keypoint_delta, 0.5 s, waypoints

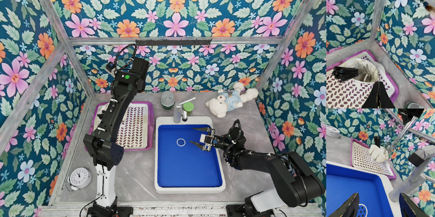R 139 716 411, -93 7 35, 26 -54 80, 60. L -207 557 594, -59 53 61, 60 -22 77, 2. Camera 892, -1 78 63, 100 1 0

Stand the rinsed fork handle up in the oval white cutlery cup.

R500500500499502496501497503 L498501498494503492499500498
